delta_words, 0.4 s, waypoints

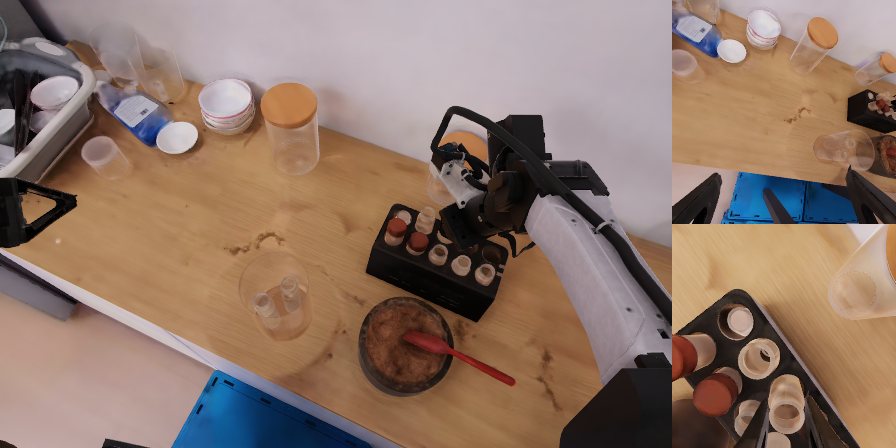R 186 584 315, -18 93 32, 88 1 47, 26. L -337 392 243, 38 71 59, 92 -31 -23, 92. Camera 703, 0 88 48, 100 0 0

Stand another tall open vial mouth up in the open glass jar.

R left 17 up 161 near 9 tipaway 5 ccw 2 tipleft 2 close 11 L right 0 tipaway 0
